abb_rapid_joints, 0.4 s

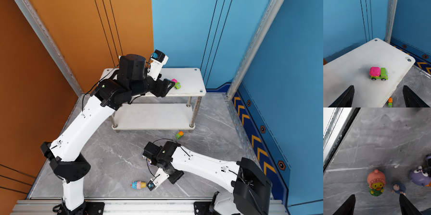R joints 58 88 63 -66 5 -73, 145 -100 82, 7 -8 -99, 75 66 0, 66. L joints -43 116 142 -46 3 0, 406 -79 421, 66 -67 -36, -71 -71 1, 73. Camera -54 -63 796, 64 0 -77, 0 -100 -1
T_ROB_R: MoveAbsJ [58.3,87.8,62.7,-66.1,5.5,-73.0], vmax, fine, tool0;
T_ROB_R: g_MoveTo 66.5;
T_ROB_L: MoveAbsJ [-42.7,116.2,141.6,-46.3,2.6,0.1], vmax, fine, tool0;
T_ROB_L: g_MoveTo 73.4;

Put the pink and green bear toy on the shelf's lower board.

T_ROB_R: MoveAbsJ [57.1,90.1,53.3,-52.2,5.6,-72.2], vmax, fine, tool0;
T_ROB_R: g_MoveTo 65.8;
T_ROB_L: MoveAbsJ [-42.7,116.5,141.7,-46.3,2.6,0.1], vmax, fine, tool0;
T_ROB_L: g_MoveTo 74.0;
